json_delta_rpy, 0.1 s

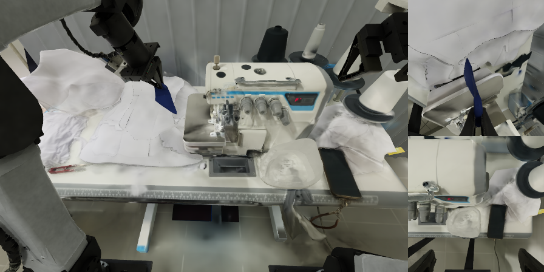R 274 -269 307, 47 1 -88, 1 -100 -1, 93. L 416 143 200, 28 -28 -92, 91 -24 35, 9. Camera -9 4 468, 66 3 -75, 3 -100 -2

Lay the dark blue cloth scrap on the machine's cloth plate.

{"left": {"position": {"x": -3.4, "y": -6.2, "z": 4.0}, "rotation": {"roll": -1.5, "pitch": -1.9, "yaw": -2.6}, "grip": 0.04}}
